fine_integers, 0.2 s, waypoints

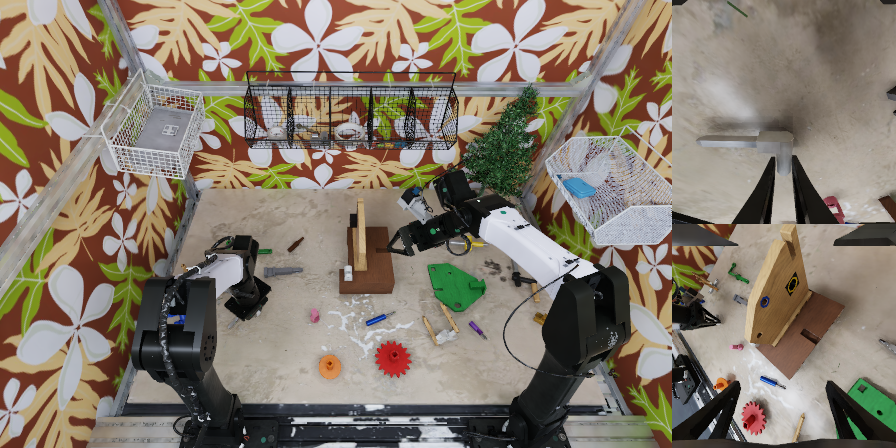R 390 -87 187, 25 57 -78, 56 -74 -36, 91. L 290 290 26, 5 -3 -100, 79 -60 6, 14. Camera -125 85 874, 64 -1 -77, -1 -100 0
38956,-8682,18676,-24718,-6847,-5636,9080,28973,29046,2575,27718,13739,515,1365

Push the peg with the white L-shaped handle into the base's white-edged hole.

38953,-8676,18658,-24720,-6847,-5642,9080,28940,28974,2588,27663,13686,483,0
